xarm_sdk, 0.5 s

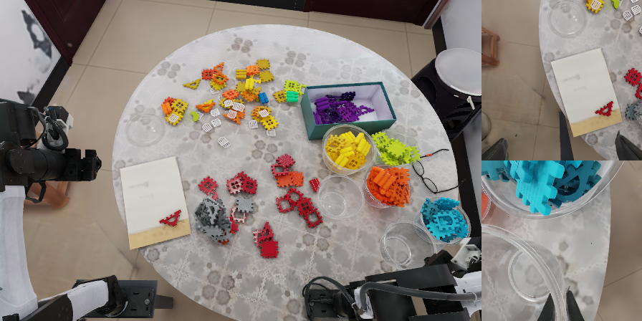R 101 -538 94, 44 -10 -89, -66 -70 -25, 8. L 272 346 314, 45 -2 -89, -1 -100 2, 92. Camera -17 -10 927, 44 -2 -90, 1 -100 2
right.set_servo_cartesian([101.1, -538.0, 93.9, -164.3, -22.2, -49.4])
right.set_gripper_position(75)
left.set_servo_cartesian([272.0, 346.4, 313.6, 178.8, -26.9, 0.1])
left.set_gripper_position(850)

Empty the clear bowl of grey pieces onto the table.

right.set_servo_cartesian([102.9, -535.0, 77.3, -162.4, -20.4, -50.2])
right.set_gripper_position(0)
left.set_servo_cartesian([272.1, 346.5, 313.9, 178.8, -27.0, 0.1])
